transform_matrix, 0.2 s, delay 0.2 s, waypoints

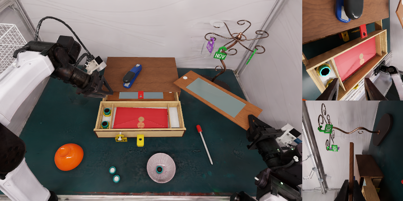R 266 -365 218, 99 8 -8, -7 -6 -100, 6. L 366 148 221, 8 -64 -76, -23 -76 61, 40. Camera -20 -4 688, 61 -3 -79, 0 -100 3
right matrix: 0.087 -0.071 0.994 0.266 -0.995 -0.056 0.083 -0.365 0.050 -0.996 -0.075 0.218; gripper: 0.006
left matrix: 0.969 -0.233 0.083 0.366 -0.127 -0.755 -0.643 0.148 0.213 0.612 -0.761 0.221; gripper: 0.040

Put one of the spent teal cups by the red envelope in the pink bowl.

right matrix: 0.097 -0.071 0.993 0.266 -0.994 -0.058 0.093 -0.365 0.051 -0.996 -0.076 0.218; gripper: 0.000
left matrix: 0.657 -0.751 0.067 0.361 -0.688 -0.634 -0.354 0.165 0.308 0.186 -0.933 0.194
